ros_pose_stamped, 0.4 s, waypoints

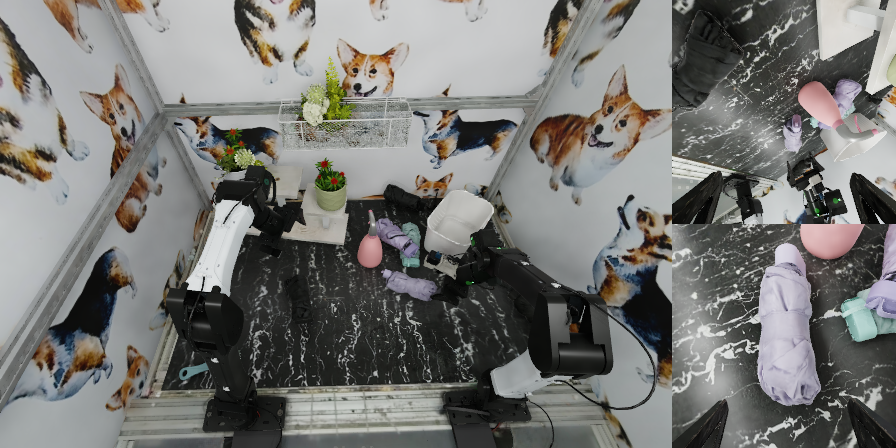R 310 -237 91, 23 52 -82, 91 -41 0, 90. L 368 175 259, 18 -46 -87, 82 -42 39, 91. Camera -127 66 901, 65 0 -76, -3 -100 -2
right_pose: {position: {x: 0.3099, y: -0.2374, z: 0.0913}, orientation: {x: -0.802, y: -0.518, z: -0.251, w: 0.163}}
right_gripper: {position: 0.0904}
left_pose: {position: {x: 0.3683, y: 0.1750, z: 0.2593}, orientation: {x: 0.843, y: 0.473, z: -0.036, w: 0.254}}
left_gripper: {position: 0.0914}

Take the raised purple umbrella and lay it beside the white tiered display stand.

right_pose: {position: {x: 0.3212, y: -0.2198, z: 0.0333}, orientation: {x: -0.817, y: -0.494, z: -0.251, w: 0.161}}
right_gripper: {position: 0.0914}
left_pose: {position: {x: 0.3684, y: 0.1750, z: 0.2594}, orientation: {x: 0.843, y: 0.473, z: -0.036, w: 0.254}}
